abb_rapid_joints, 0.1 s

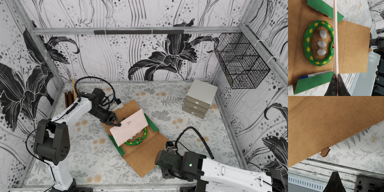R joints 68 56 44 -63 9 61, 92 -147 112, 24 18 -95, 13 -98 -15, 0. L joints -15 108 85 -65 49 21, 312 94 143, -16 -71 -69, -53 -53 67, 5. Camera -117 -38 910, 63 0 -78, -1 -100 0
T_ROB_R: MoveAbsJ [67.9,55.8,43.6,-62.8,8.7,61.1], vmax, fine, tool0;
T_ROB_R: g_MoveTo 0.0;
T_ROB_L: MoveAbsJ [-14.6,108.4,85.2,-65.2,48.8,20.6], vmax, fine, tool0;
T_ROB_L: g_MoveTo 4.9;

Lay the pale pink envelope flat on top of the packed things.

T_ROB_L: MoveAbsJ [-17.1,109.4,83.3,-62.3,55.9,22.6], vmax, fine, tool0;
T_ROB_L: g_MoveTo 0.0;
